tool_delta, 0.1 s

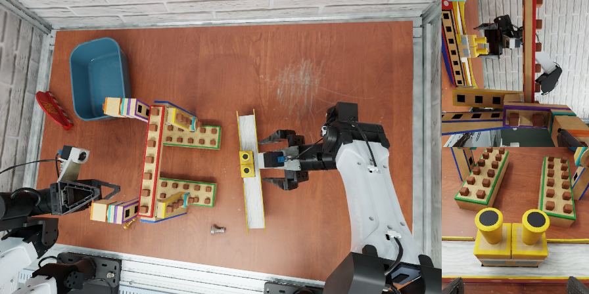R 9 602 23, -85 52 -5, -8 -3 100, 86. L -335 487 -43, 99 0 17, 0 -100 0, 67. Camera 696, -16 98 10, 99 17 0

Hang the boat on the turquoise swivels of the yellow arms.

R502496503501502503506 L500500500500500500501
